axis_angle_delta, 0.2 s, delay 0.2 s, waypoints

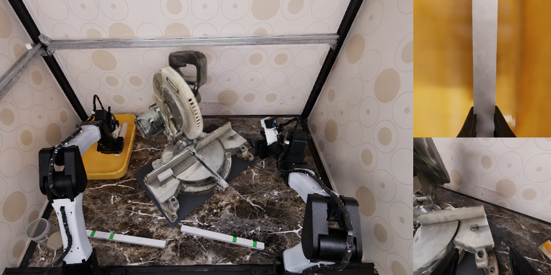R 438 -256 205, 83 48 -28, 50 -87 -3, 58. L 504 339 43, 30 1 -95, 0 -100 -1, 20. Camera -129 -65 882, 64 0 -77, -1 -100 -1

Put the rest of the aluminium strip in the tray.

right position: 1.3 -1.3 1.2; rotation: -0.22 -0.57 0.79 2.2; gripper: 6.2
left position: 0.4 0.0 -1.6; rotation: -0.97 0.05 0.24 1.0; gripper: 0.0
